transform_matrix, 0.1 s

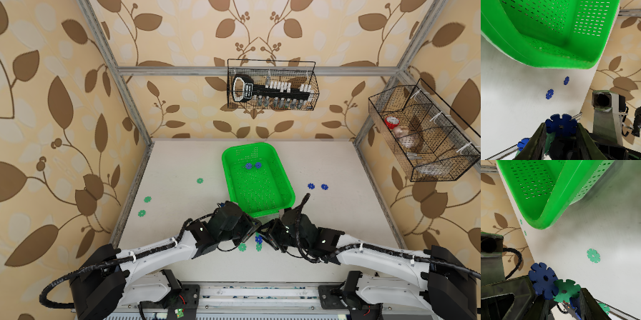R 178 -8 123, 35 71 -62, -35 -51 -78, 31. L 199 10 135, 37 -72 -59, 34 -49 80, 31. Camera -114 63 882, 64 0 -77, 0 -100 0
right matrix: 0.870 -0.351 0.346 0.178 -0.487 -0.513 0.707 -0.008 -0.071 -0.784 -0.617 0.123; gripper: 0.031
left matrix: 0.867 0.339 0.367 0.199 0.495 -0.493 -0.715 0.010 -0.061 0.802 -0.595 0.135; gripper: 0.031

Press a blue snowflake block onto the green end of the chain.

right matrix: 0.865 -0.346 0.363 0.180 -0.497 -0.499 0.710 -0.007 -0.064 -0.794 -0.604 0.126; gripper: 0.020
left matrix: 0.868 0.327 0.374 0.206 0.495 -0.499 -0.711 0.010 -0.045 0.803 -0.595 0.142; gripper: 0.020
